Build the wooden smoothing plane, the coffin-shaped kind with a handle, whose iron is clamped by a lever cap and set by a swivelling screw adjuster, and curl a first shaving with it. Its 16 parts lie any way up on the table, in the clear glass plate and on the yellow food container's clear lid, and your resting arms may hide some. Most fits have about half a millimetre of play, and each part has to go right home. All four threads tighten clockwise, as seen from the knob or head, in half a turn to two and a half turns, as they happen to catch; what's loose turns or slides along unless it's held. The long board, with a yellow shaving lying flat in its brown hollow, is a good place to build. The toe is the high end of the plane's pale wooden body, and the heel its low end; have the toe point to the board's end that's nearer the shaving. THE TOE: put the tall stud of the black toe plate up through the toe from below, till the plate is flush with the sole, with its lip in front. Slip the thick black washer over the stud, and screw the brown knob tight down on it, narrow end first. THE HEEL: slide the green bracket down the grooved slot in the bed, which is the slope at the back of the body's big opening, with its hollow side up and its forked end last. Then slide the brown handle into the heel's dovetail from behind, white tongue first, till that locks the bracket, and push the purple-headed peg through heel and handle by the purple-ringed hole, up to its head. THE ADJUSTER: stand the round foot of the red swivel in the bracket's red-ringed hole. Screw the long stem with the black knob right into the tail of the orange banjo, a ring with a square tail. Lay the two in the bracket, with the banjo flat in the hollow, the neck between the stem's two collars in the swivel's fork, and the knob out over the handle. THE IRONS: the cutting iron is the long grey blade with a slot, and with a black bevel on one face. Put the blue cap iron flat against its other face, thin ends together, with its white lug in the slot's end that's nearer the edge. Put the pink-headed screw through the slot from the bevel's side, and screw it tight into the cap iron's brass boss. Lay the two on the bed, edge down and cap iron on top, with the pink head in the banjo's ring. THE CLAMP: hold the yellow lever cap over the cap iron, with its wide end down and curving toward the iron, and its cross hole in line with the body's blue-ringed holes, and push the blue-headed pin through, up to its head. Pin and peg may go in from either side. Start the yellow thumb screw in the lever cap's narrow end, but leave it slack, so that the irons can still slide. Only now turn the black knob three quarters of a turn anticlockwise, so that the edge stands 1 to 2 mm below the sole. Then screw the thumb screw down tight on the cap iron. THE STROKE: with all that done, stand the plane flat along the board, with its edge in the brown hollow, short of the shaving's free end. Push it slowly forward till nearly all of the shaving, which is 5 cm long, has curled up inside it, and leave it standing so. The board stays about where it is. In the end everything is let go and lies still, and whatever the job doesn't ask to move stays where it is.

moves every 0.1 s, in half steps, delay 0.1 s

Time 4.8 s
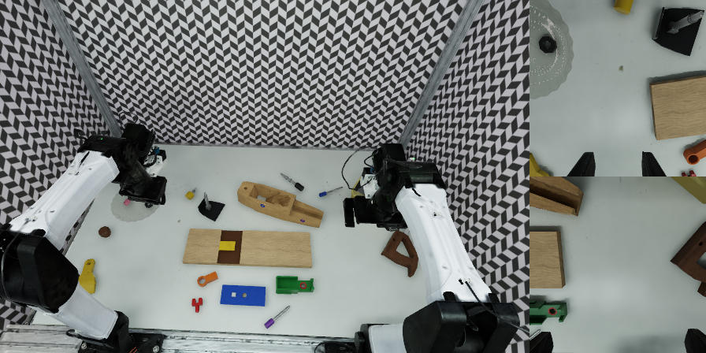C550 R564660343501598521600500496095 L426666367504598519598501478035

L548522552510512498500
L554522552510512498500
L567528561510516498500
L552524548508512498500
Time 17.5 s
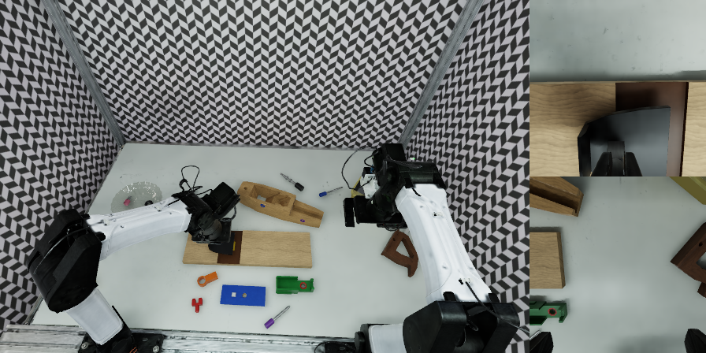C550 R564660343501598521600500496095 L463695352503596527600498495010

L496514498
L498504502
L498504502
R491500514500492500500 L500502500
R481500527500484500500 L500500500
R466502550500468500500
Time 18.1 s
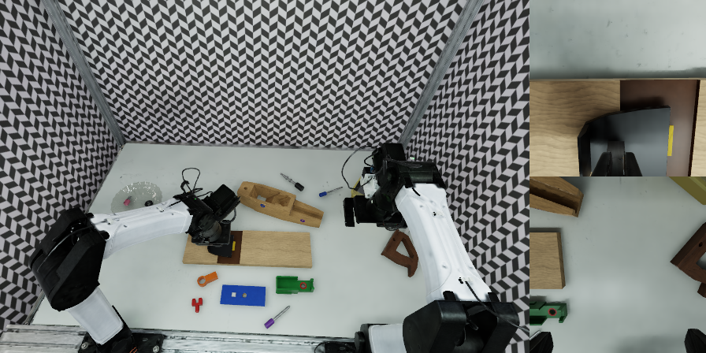C550 R564660344501598521600500497095 L463696352502597526600499495010

R455506564500456502500
R443510575502446502500 L500500500500500500517
R439512575502444504500 L500500500500500500517
R452508550502458504500 L500500498500500500514
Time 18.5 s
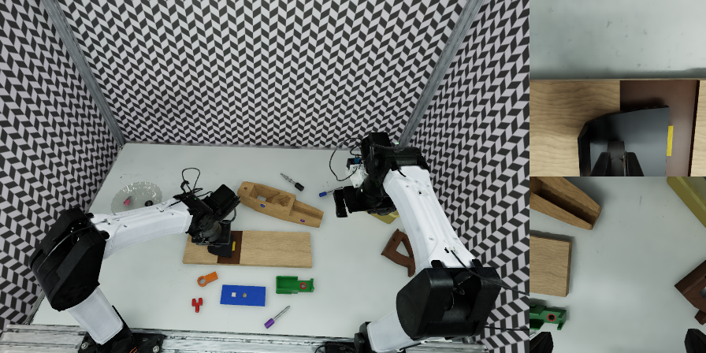C550 R558662355497598519598500518095 L463696352503596527600498496025

R450508548504458504500 L498492492
R444512551504454504500 L497484488
R452510544502462504500 L497484488
R444518549502458504500 L497460482
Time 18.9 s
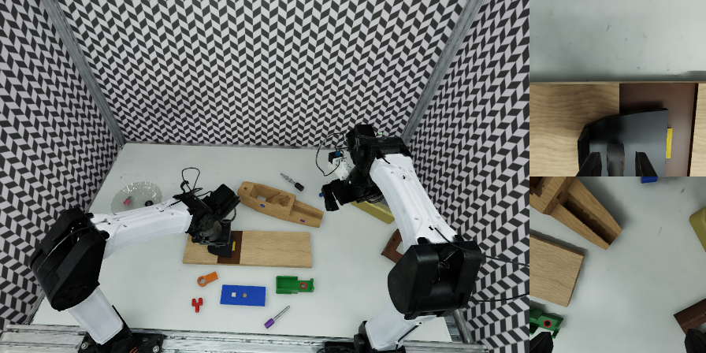C550 R551663363492598519593500537095 L463696352502596526600499496026

R440522549502456504500 L499436478
R446516540502462504500 L501432482
R444520539502462504500 L505410480
R445522534502462504500 L501402474
